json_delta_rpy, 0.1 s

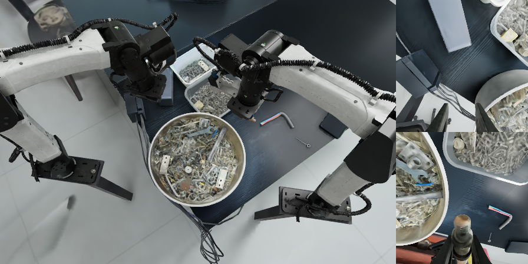R 197 -128 168, 0 -1 -100, 88 -47 1, 22. L 219 133 146, 8 -9 -99, -14 -99 8, 32. Camera -118 -46 770, 37 5 -93, 14 -99 0

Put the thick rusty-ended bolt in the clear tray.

{"right": {"position": {"x": 24.6, "y": 4.3, "z": -10.2}, "rotation": {"roll": 0.6, "pitch": -0.4, "yaw": -2.9}, "grip": 0.00}, "left": {"position": {"x": -27.0, "y": -11.5, "z": -0.4}, "rotation": {"roll": -0.9, "pitch": 0.3, "yaw": 0.4}, "grip": 0.35}}
